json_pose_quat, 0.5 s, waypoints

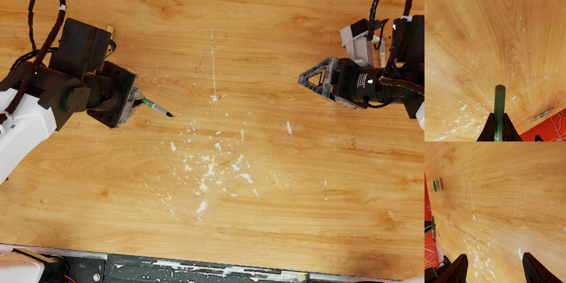R 406 -173 109, 22 66 -72, 3 -74 -67, 61. L 353 162 90, 25 -34 -91, 87 -33 36, 10. Camera 157 -4 754, 18 2 -98, 9 -100 0
{"right": {"position": [0.406, -0.173, 0.109], "rotation": [0.359, -0.927, 0.027, -0.109], "gripper": 0.061}, "left": {"position": [0.353, 0.162, 0.090], "rotation": [0.215, 0.816, 0.537, 0.010], "gripper": 0.010}}

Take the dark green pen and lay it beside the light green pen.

{"right": {"position": [0.359, -0.099, 0.152], "rotation": [0.599, -0.796, 0.043, -0.073], "gripper": 0.062}, "left": {"position": [0.386, 0.080, 0.134], "rotation": [0.499, 0.824, 0.264, 0.039], "gripper": 0.000}}
